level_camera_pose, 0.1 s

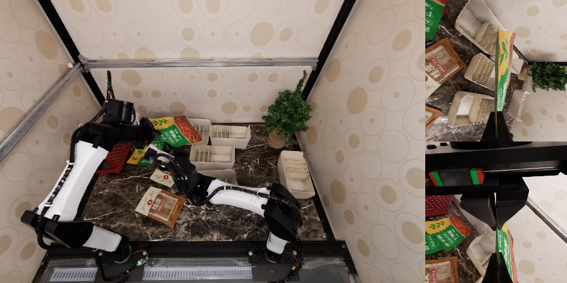R -176 557 436, -47 -1 88, 66 -67 34, 1. L -212 542 478, 45 68 58, 64 -69 32, 2. Camera 889, 0 78 63, 100 0 0
R456639359453499588566433534001 L447636370545568558564431532002

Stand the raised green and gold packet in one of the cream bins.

R456640359454500589565433534000 L447636369544569558565431533025
